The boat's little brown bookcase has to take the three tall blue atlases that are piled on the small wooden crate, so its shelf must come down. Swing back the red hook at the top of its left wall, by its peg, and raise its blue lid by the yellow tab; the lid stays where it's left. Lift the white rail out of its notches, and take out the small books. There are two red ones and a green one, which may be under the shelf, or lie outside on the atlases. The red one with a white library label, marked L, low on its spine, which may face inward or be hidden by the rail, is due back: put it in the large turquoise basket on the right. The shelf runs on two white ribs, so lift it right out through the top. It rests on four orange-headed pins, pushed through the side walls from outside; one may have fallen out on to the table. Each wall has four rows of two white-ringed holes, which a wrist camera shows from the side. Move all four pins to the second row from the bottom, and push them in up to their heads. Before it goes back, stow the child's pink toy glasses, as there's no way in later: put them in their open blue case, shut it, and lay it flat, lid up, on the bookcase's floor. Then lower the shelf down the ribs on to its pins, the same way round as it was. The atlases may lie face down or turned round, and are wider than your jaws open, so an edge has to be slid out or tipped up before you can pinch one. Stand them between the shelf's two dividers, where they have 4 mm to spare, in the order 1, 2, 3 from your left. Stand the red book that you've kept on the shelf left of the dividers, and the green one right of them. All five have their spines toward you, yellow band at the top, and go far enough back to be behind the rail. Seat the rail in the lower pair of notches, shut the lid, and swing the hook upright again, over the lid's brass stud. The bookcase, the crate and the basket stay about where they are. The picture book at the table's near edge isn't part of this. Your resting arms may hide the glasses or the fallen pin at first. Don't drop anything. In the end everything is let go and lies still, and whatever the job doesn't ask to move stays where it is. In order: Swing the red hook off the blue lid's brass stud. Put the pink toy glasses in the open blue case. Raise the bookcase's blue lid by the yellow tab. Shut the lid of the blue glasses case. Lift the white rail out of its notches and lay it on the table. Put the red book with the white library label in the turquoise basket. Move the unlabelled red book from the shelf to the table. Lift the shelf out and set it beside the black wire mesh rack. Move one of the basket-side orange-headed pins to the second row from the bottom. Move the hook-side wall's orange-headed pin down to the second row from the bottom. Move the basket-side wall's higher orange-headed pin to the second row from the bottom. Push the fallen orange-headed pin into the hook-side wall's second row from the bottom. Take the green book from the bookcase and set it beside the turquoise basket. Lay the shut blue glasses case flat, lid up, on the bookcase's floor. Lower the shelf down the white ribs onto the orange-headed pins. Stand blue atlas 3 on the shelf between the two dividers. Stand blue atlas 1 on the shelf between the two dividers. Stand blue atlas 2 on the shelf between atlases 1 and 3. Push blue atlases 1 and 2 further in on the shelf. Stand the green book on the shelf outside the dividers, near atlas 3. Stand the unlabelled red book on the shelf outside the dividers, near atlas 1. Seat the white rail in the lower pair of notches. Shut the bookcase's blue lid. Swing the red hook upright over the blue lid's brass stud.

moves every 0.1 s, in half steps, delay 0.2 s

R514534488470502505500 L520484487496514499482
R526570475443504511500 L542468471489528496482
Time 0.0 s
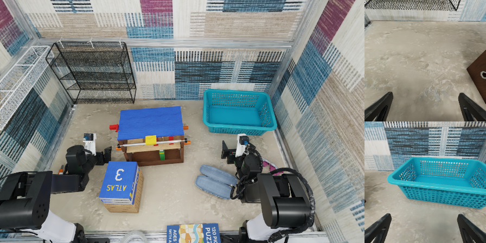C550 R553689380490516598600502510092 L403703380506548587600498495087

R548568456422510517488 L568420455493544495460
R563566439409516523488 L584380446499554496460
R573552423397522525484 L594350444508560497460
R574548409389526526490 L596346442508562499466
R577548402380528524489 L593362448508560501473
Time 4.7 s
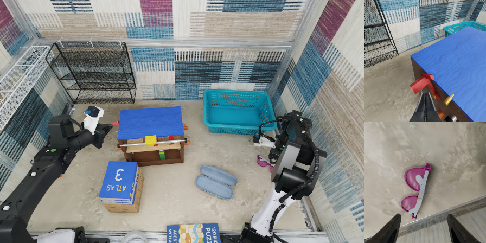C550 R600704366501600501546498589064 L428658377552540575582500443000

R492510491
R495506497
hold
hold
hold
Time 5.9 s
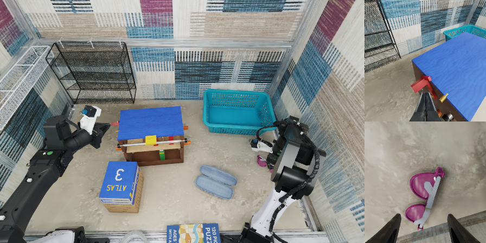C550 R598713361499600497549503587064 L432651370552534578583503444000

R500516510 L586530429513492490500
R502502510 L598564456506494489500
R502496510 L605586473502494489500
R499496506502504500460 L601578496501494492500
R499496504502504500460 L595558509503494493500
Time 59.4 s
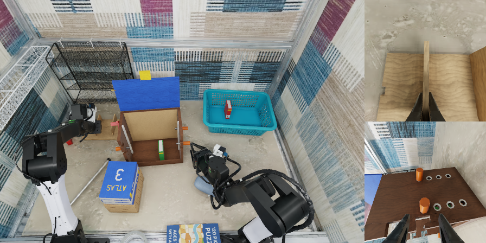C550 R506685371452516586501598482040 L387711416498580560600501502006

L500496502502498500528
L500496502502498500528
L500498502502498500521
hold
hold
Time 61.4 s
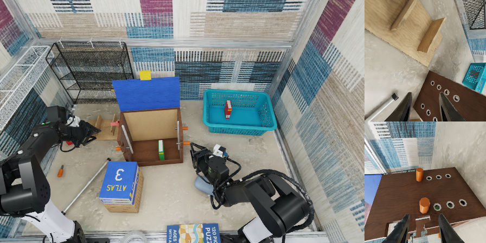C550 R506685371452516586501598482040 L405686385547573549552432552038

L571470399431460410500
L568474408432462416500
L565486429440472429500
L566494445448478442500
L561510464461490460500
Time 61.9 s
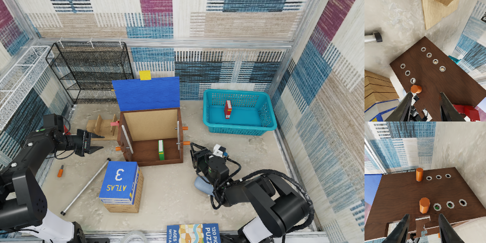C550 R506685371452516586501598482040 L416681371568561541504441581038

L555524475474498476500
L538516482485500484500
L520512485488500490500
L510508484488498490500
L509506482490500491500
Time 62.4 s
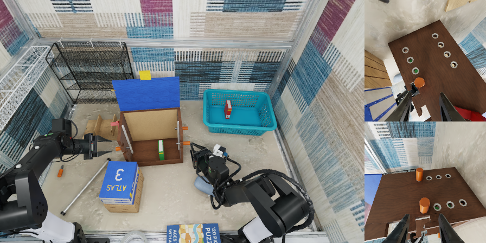C550 R506685371452516586501598482040 L423683369573557537493452587038

L509508480490500491500
L509508480489502492500
L509506480491502493500
L508504485493502493500
L504504487493500495500
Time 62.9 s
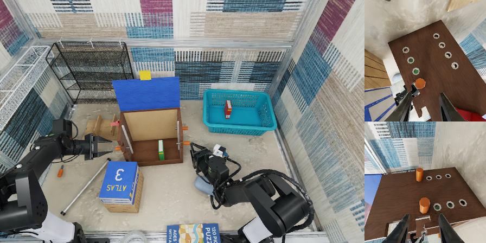C550 R506685371452516586501598482040 L424683368574556536492453588038

L503504491
L499502496
hold
hold
hold
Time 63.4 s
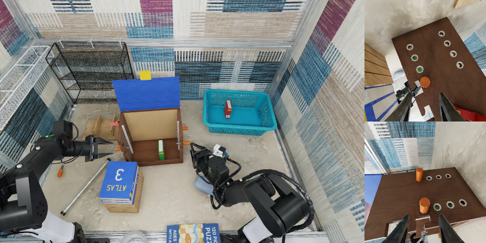C550 R506685371452516586501598482040 L425684367576555534492456589038

hold
R489500518502502500500 L512510514503496504500
R479498534 L527520528503492508500
R473502545 L535526527503496508500
R473504547 L532524525503498508500
R483504531 L510514525505496507500
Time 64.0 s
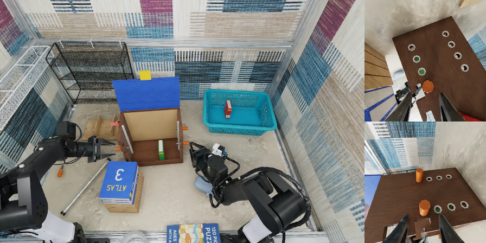C550 R504685375452515586500598483040 L430687367576556533492458591038

R491504518 L499512520505496507500
R495500509 L493512517503496508500
R495498509 L492510515503496508500
R495500509502502498460 L494512513503496508500
R495500509502502498460 L494510513503498508500
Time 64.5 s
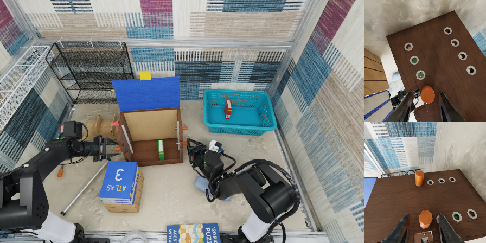C550 R503685377452515586500598483040 L432687368576556533492458590038

R495502507502502498483 L496510511503498506500
R497502507500502498484 L497506507
R497500507500502498484 L499500504
R497500507500500498484
R497502507
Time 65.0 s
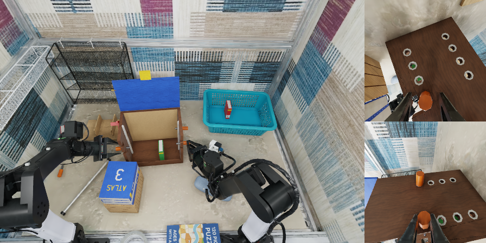C550 R503685377452515587500599483016 L431689370574558535492456590038

R495502507
R497500507 L500498498500500500462
R497500505 L500498498500500500462
R497500505 L500498500500500500484
R497500505 L500498498500500500484
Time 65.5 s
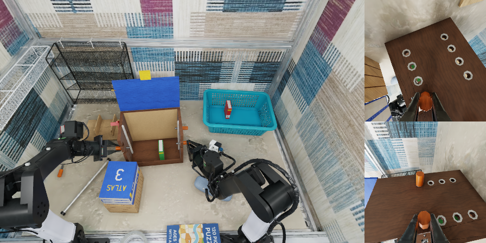C550 R503685377452515587500599483016 L431689370574558535492456589016

R497500505 L500498500500500500484
R516500497501498496490
R535500490503494493490
R545500493503494493490
R551500492
R542502495500498498490 L498498498499496506490
R536502498 L496496499498494512490
R524502496 L496496499498494512490
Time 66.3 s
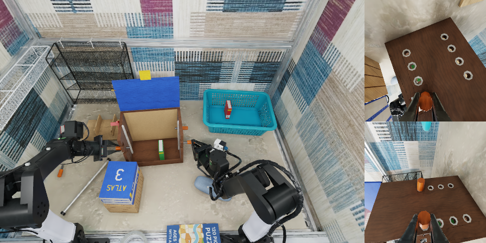C550 R509685378452515587502599484016 L431689370574558535492456589016

R515502490 L496496499500494510490
R498508514502498502490 L478488500501498506490
R491514544505498505490 L460480500504502501490
R489532569 L449482498
R492540576505498503490 L447486498504502499490
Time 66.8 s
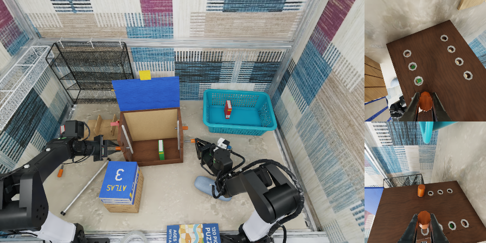C550 R511687382453515587502599484016 L429688369570562536492456590016

R498538573505498503490 L461488498506504497490
R499538571505500503490 L473488498506504497490
R496528549502498502490 L487490496503504495490
R491522530 L496490499501504496490
R493508509 L503522504504504497490
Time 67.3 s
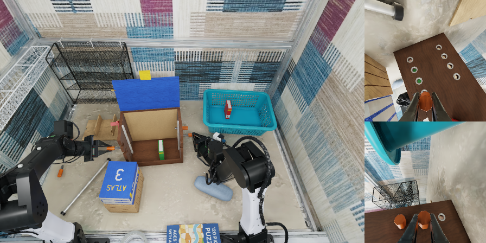C550 R509698398454516587501598482016 L421688368568563538492456589016

R498504502 L505554507
R499502496 L503580504
R501500496 L498590502500502498490
R501500496 L501556508
R501500496 L508526515508502499490
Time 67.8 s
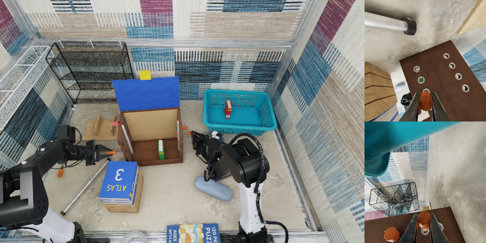C550 R508699400454516587501598483016 L421699367569564535491459591016

R501502496 L506504513508502499490
R501504496 L506502509
R503506495 L503504506
R504506497 L503504504
R506506497 L502504502
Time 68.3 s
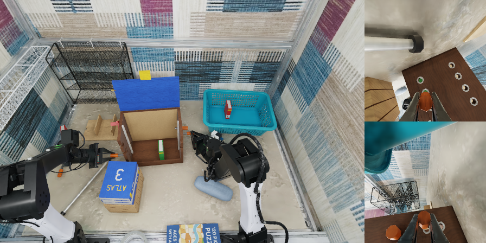C550 R508699399452514587501599484016 L422702368568563537492456590016

R504504497 L502504502
R502504498 L502504502
hold
hold
L502496500
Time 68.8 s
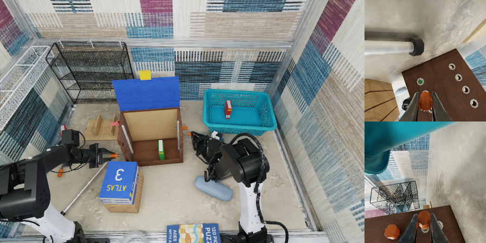C550 R508699399453515587501599483016 L422703369569563536492457590016

L502496500
R496510488494502503490 L507488503504498499490
R490522477489502508490 L511480504508496499490
R483514484493502507490 L517482503506498499490
R478498502499502506490 L516482501506498501490
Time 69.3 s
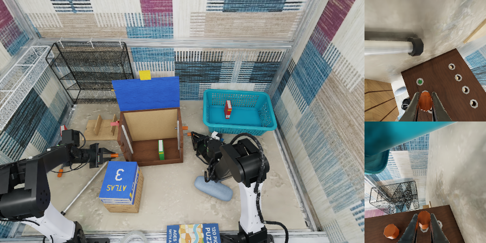C550 R509701398453517587501598481016 L422703369569562537491457590016

R484484511505500503490 L511488502504500501490
R494476515507500503490 L504496499
R494478511507498503490 L500496498
R493480509505498503490 L500496498
R491482508505498503490 L498494500
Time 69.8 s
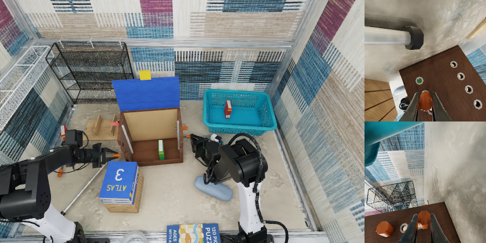C550 R508702397453518587501598480016 L425702369570562537491456590016

R491482508505498503490 L498494498
R491482508505498503490 L498494498
R491482508505498503490 L498494498
R493482507505498503490 L498494498
R495486505 L498494498
R496490503 L498496500
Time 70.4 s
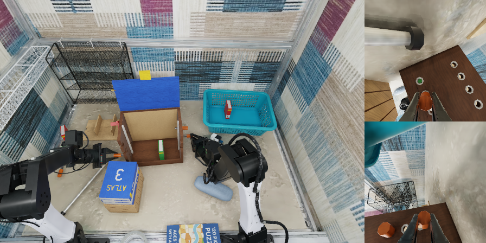C550 R507701398454516587500598481016 L425702369570561537491456589016

R496492501
R496494501
R498494498
R498494498
R498496498
R498496498
R498496498
R498496498
R498496498
R498496498
hold
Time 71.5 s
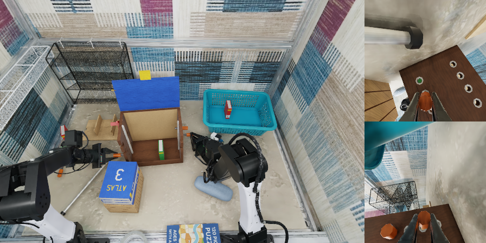C550 R507700398453515587499598482016 L425702369569562538491455589016

hold
R504502501
R504502501
R504502501
R504500501
R498500498 L506496501498498498490
R495500495500504500490 L510492500
R495502495 L510492500
R491502493 L517492503
R489502494 L523490504
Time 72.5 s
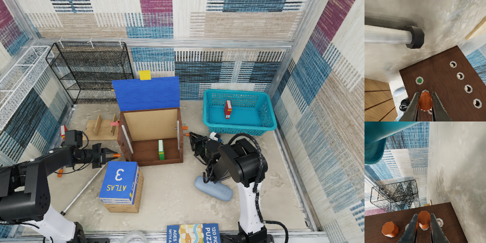C550 R506700398453515587499598483016 L425702369568563538491456589016

R487502494 L523490504
R485500496 L521492503
R484500499 L521494503
R480500499 L525496502
R478500500 L523496502503504495490
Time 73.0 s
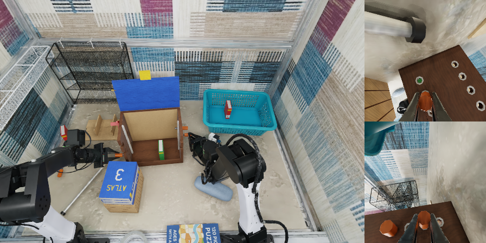C550 R505699398455515588499599483016 L427702369567564537490458590016

R482500501 L516496501501504496490
R488500500 L512496502
R492500501 L512496500
R492500501 L512496502
R492500501 L512496500
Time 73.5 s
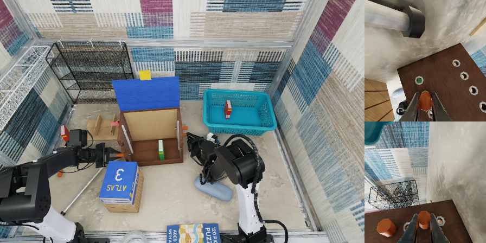C550 R503699398455515588499598483016 L428702369567564537491457590016

R492500501 L510496500
R494500501 L510496500
R494500501 L508496501
R496500501 L508496501
L508496501
L506496501
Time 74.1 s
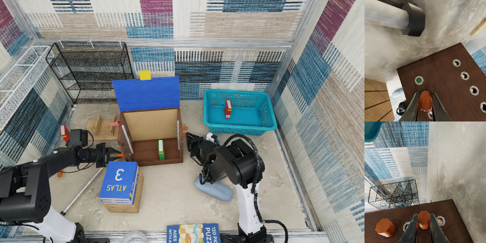C550 R502699398454515588499598482016 L429702369567564537491457590016

L504496501
L504496501
L504496501
L504496501
L502496502
L502496502
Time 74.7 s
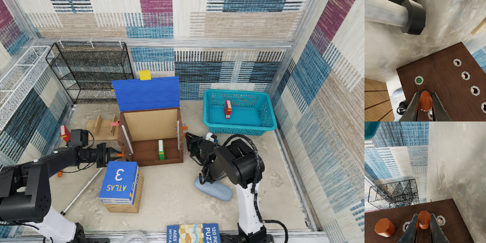C550 R502699398453515587499598482016 L429702369568564537491457590016

L502496502
L500496502
hold
R492498499 L509496503
R481498497502498500490 L517498503504500501490
R482498499 L517498503
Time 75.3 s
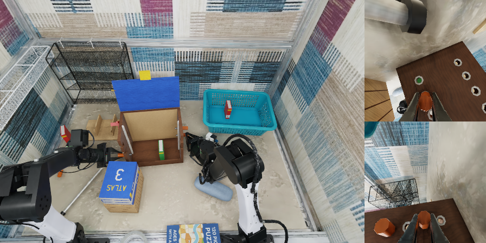C550 R502699398453515587499598482016 L430702369569563536491458590016

R490498500 L509496507
R489498498 L503496508507498503490
R489498498 L503496508507498503490
R489498498500498500520 L503496508507500503520
R489498498500498500520 L503496508507500503520
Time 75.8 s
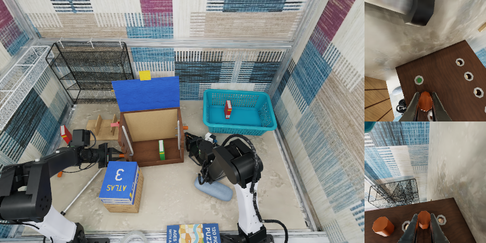C550 R501699398454514587499599483017 L432702368569563535491459591017

R489498498500498500517 L501498508507500505517
R504514497495500497500 L479514509502490514500
R510516498493502497500 L479514509502492514500
R510516498493502497500 L479514509502492514500
R523524470489500494500 L455494499509496519500
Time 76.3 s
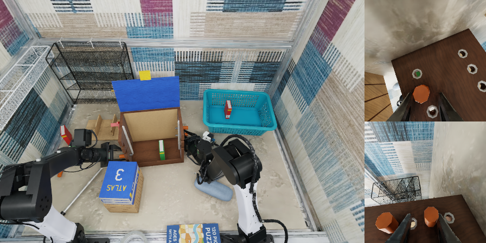C550 R498697398452511587498599486035 L435700369574558535492457590035

R535532444482500491500 L431474489516500524500
R550512421470498489505 L394488473540508548500
R558474422462498488505 L368512459560514567500
R545410466473498494505 L357542444567520588500
R529384503479500497500 L354560437569522598500
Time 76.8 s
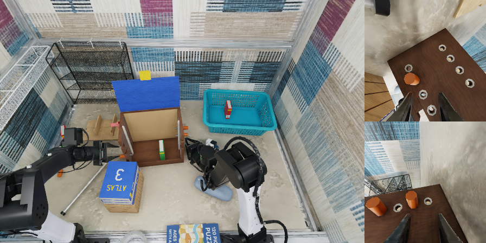C550 R503699387451524584503597474039 L423693368567558547500437578035

R502444526483498497500 L353554445568526608505
R483502531485498494500 L350546449568526617505
R486550514481498493500 L351538453561526624500
R496556503481500493500 L350536451555524629500
R502528500489502496500 L348532452546520634500
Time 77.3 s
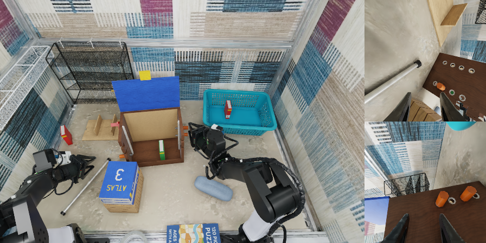C550 R504680392450522584501597475042 L398699357540561569547422542039

R502510502493502497500 L348528450539516638500
R502510502495502497500 L353528453526512636500
R502510502493502497500 L355528455516506633500
R502508500 L375530468506500614500
R502506500 L393534475500496597500
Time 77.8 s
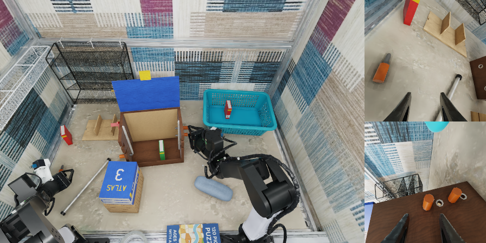C550 R504683392450526583502596471042 L371703347500553585594470519039

R500502500 L429538497494496564500
L456540513492494536500
R500496502 L469528511491492522500
R500496500 L474518502492490515500
L468510493494488513500
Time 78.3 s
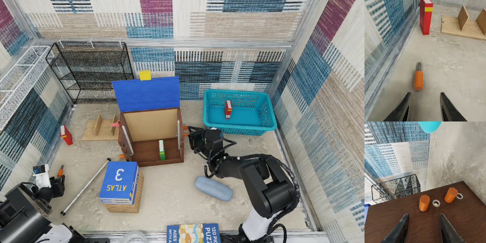C550 R504684392450528582503595469042 L365709348490551586599495514039

L470514491492486511500
L474518488491488510500
L476518488491488508500
L480518487491488506500
L486512490493492505500
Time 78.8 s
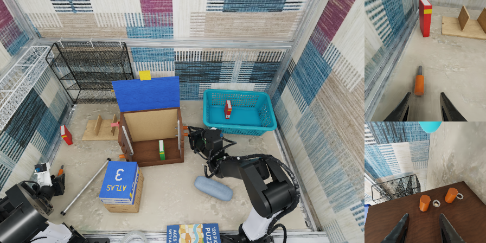C550 R504684392451528582503595469042 L363710348487551585599498516039

L491510493494494503500
L497508494
L499506496
L502502498
L504502499
